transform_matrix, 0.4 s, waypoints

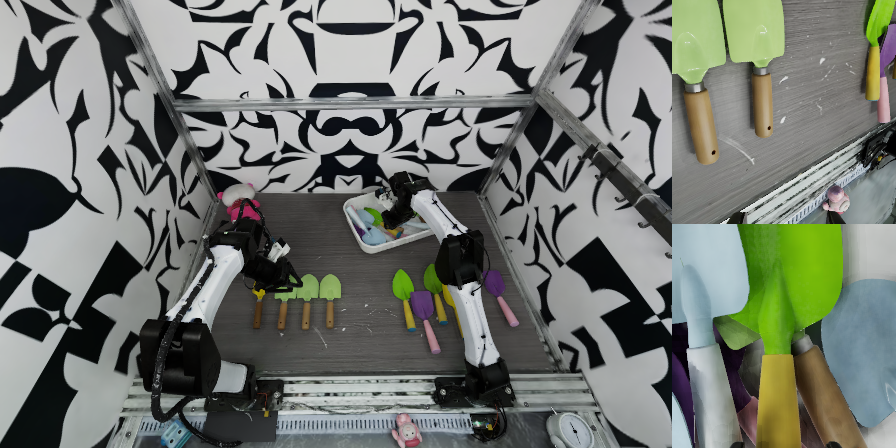R 534 -145 65, 25 13 -96, 54 -84 3, 38. L 236 177 172, -2 -63 -77, 0 -77 63, 38. Camera -120 64 884, 63 -1 -78, -1 -100 0
right matrix: 0.803 0.539 0.253 0.534 0.524 -0.842 0.129 -0.145 0.283 0.029 -0.959 0.065; gripper: 0.038
left matrix: 1.000 0.005 -0.015 0.236 -0.006 -0.774 -0.633 0.177 -0.015 0.633 -0.774 0.172; gripper: 0.038

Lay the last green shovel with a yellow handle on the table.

right matrix: 0.811 0.532 0.243 0.534 0.523 -0.846 0.104 -0.148 0.261 0.043 -0.964 0.054; gripper: 0.039
left matrix: 1.000 0.006 -0.016 0.236 -0.006 -0.775 -0.632 0.177 -0.016 0.632 -0.774 0.172
